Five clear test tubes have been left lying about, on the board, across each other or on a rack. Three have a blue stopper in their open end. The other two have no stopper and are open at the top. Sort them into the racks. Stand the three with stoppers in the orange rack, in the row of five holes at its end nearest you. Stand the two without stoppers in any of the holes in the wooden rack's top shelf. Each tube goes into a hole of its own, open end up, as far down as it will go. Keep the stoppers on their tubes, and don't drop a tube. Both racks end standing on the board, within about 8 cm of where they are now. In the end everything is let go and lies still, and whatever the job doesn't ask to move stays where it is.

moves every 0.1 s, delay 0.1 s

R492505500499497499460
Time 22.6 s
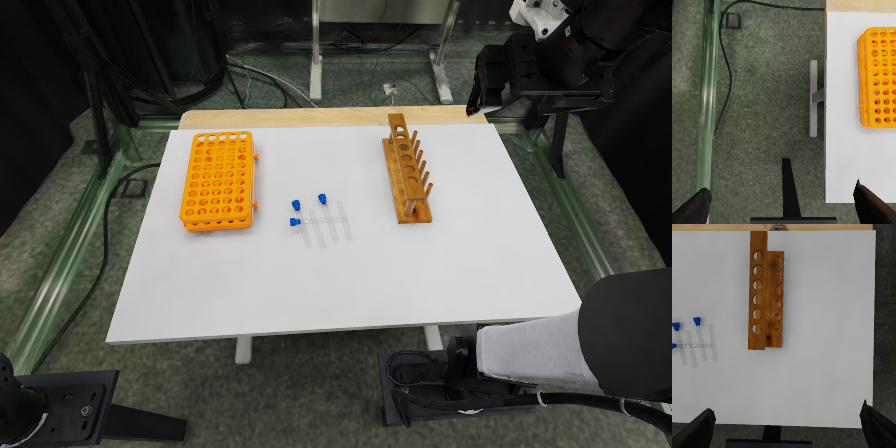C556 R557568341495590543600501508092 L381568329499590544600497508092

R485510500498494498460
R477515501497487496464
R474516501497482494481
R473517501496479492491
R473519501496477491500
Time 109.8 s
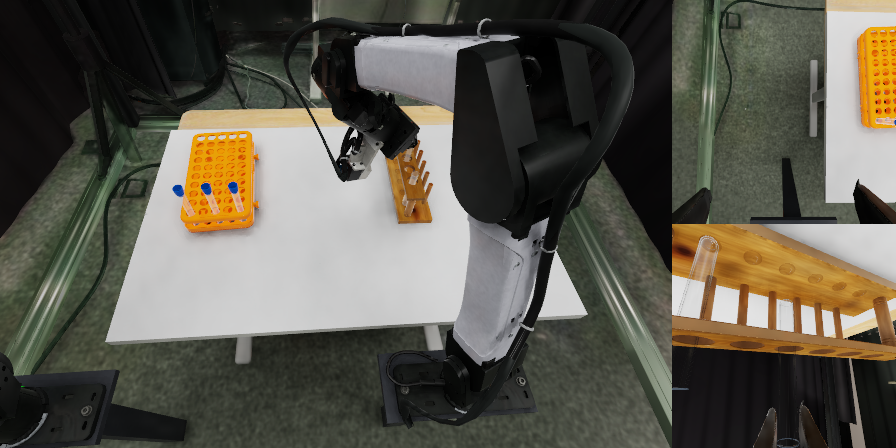C556 R539608371564568536452498588013 L381568329499590543600497508092

R496514500
R497514499
R497514500
R497513500
R496513500
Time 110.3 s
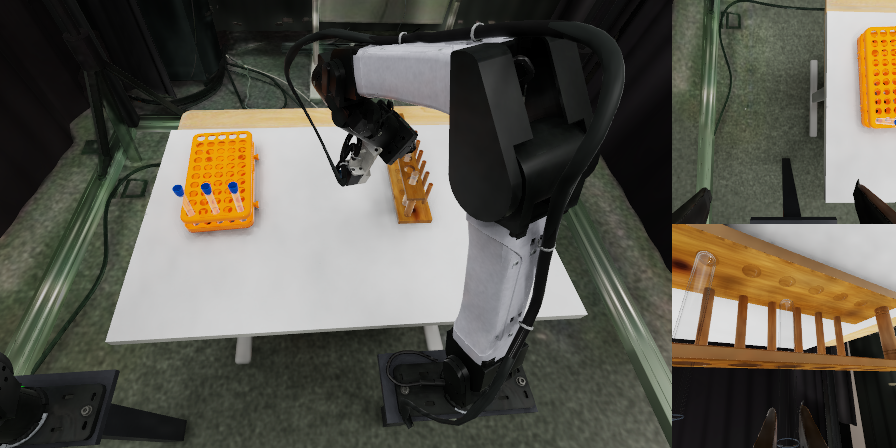C556 R539611371564568536452498588013 L381568329499590543600497508092

R496514500
R497514500
R497511499
R497508499
R496506500
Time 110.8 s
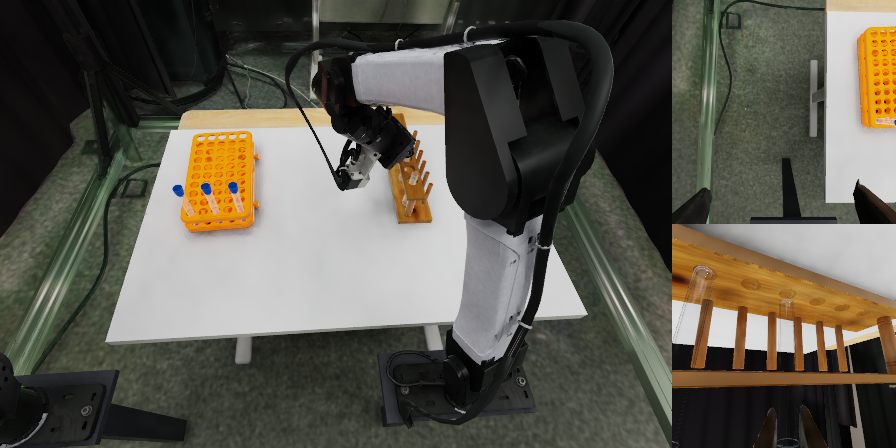C556 R539613371564568536452499588013 L381568329499590543600497508092

R496506500
R496506500
R497506500
R498505500
R498503500
R499502500
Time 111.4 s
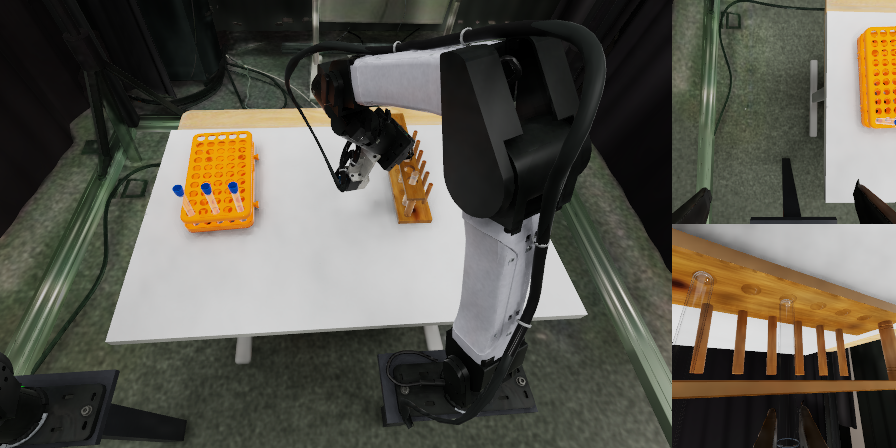C556 R539615371564568536452499588013 L381568329499590543600497508092

hold
hold
hold
R499500499500499500525
R499500499500499500525
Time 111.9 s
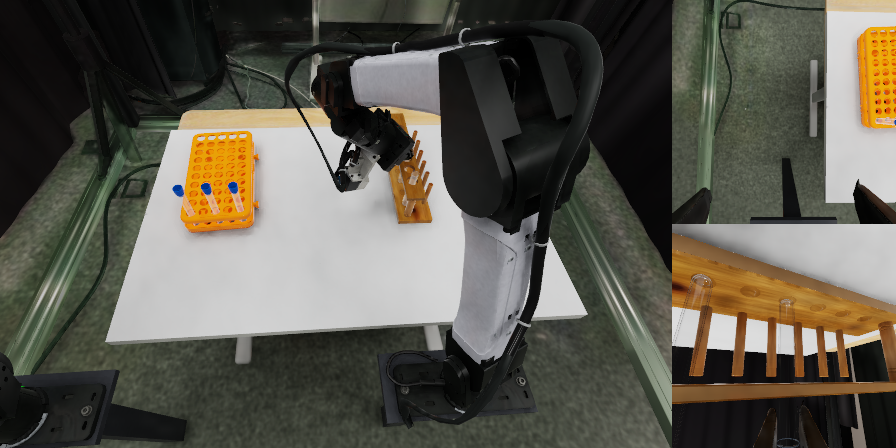C556 R539615371564568536452499588018 L381568329499590543600497508092

R499499499500499500518
R499498500
R499498500
R499498500
R494485497
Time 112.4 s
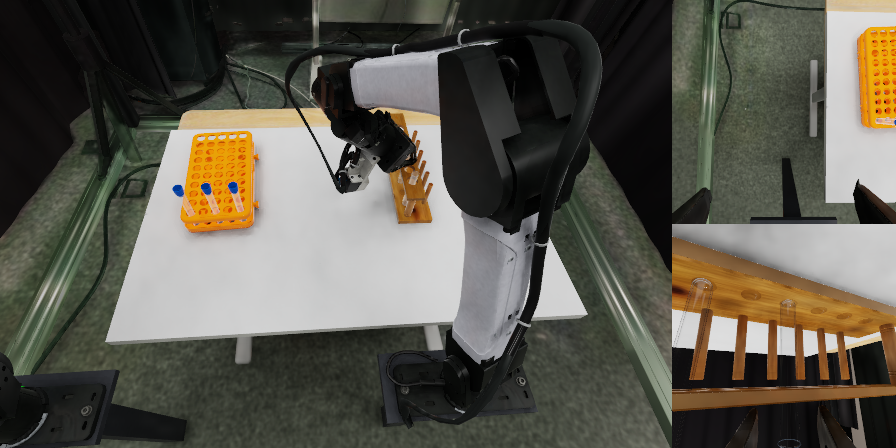C556 R539616371564568536452499588036 L381568329499590543600497508092

R489472494
R485456495
R482443500506502503500
R486435501508503504524
R489434503508503505524
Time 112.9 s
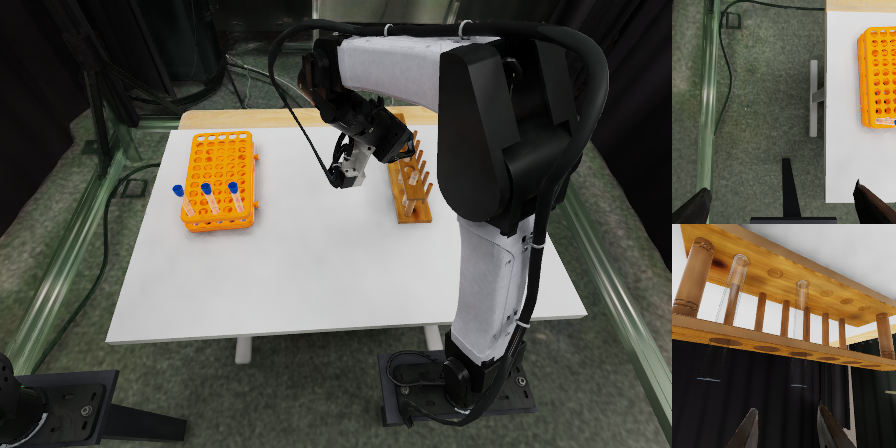C556 R535602367566568533451506587049 L381568329499590543600497508092

R494454504508503504511
R497475504507502504500
R499490501503502502500
R500491500502501502500
R499491501503501502500
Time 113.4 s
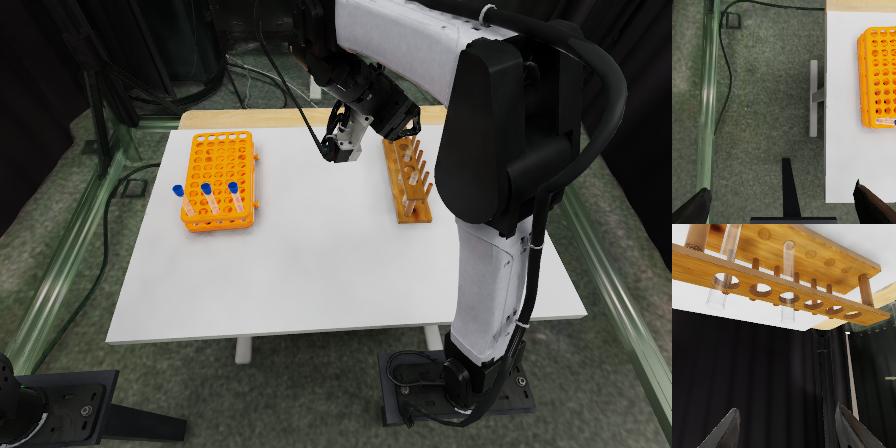C556 R534593367565568535452501588060 L381568329499590543600497508092

R499491502503501502500
R499492501503501502500
R500494500
R500497499
R500497500
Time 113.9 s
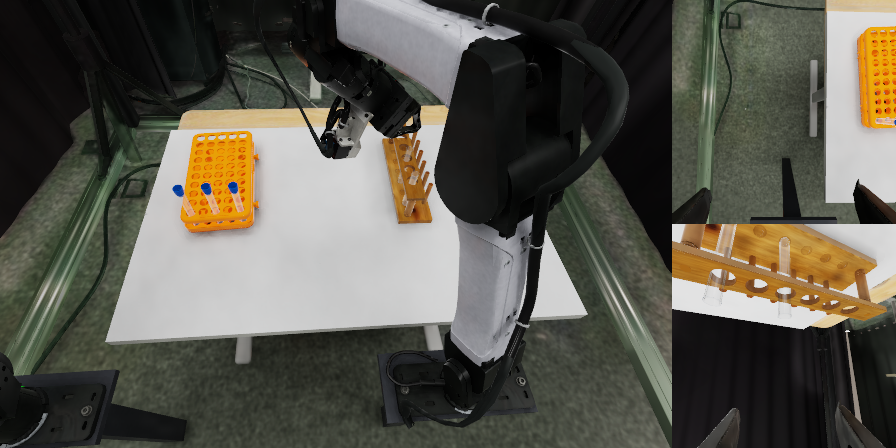C556 R533591368564568536453499588060 L381568329499590543600497508092

R500497500
R500497500
R500498499
hold
hold
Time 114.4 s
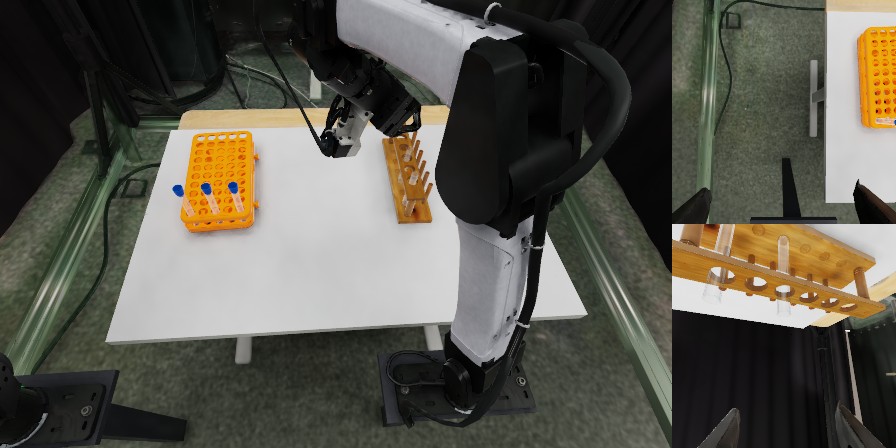C556 R533591368564568536453498588060 L381568329499590543600497508092

hold
hold
hold
hold
hold
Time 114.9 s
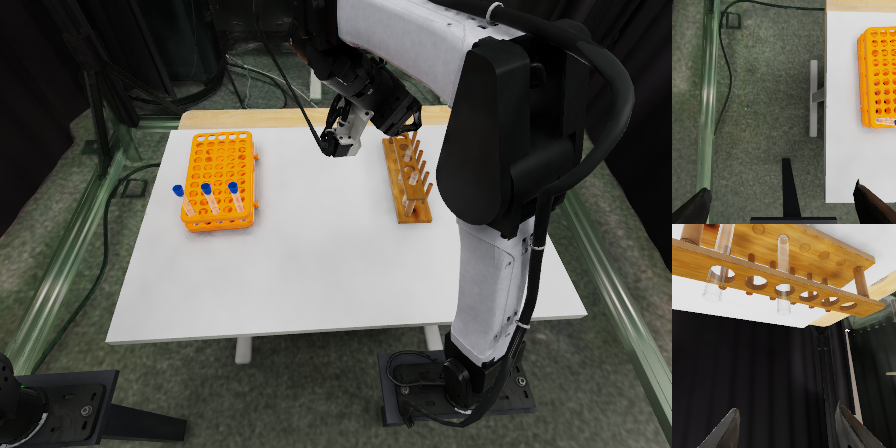C556 R533590368564568536453498588060 L381568329499590543600497508092

hold
hold
hold
hold
hold
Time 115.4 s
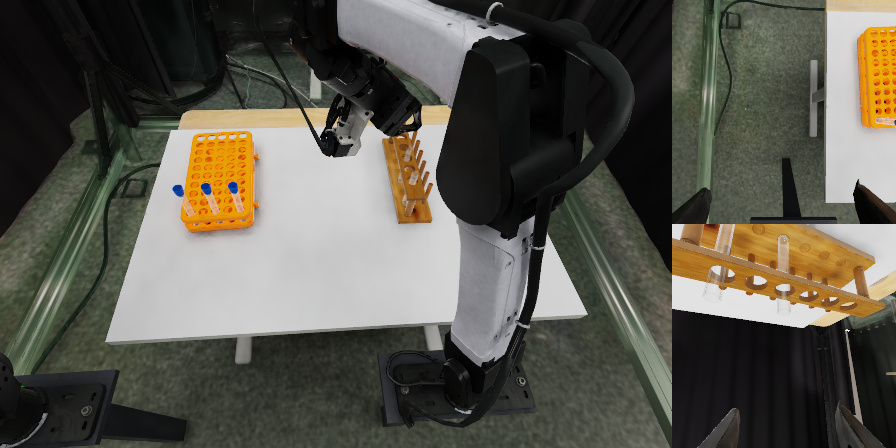C556 R533590368564568536453498588060 L381568329499590543600497508092

hold
hold
hold
hold
hold
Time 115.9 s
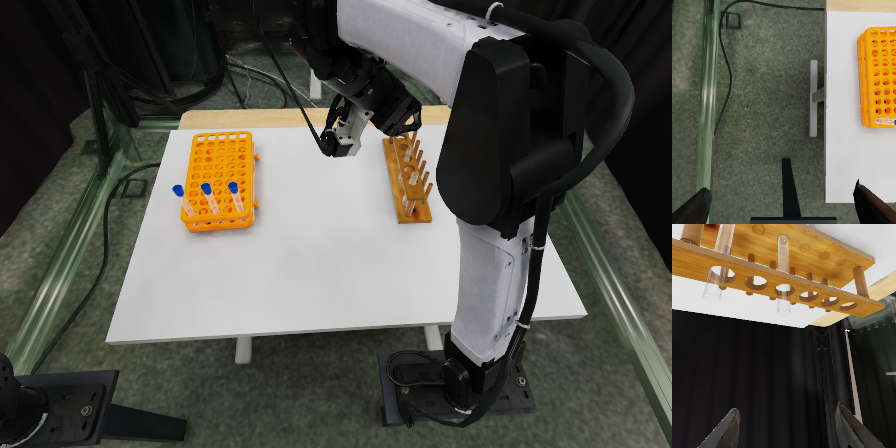C556 R533590368564568536453498588060 L381568329499590543600497508092

done
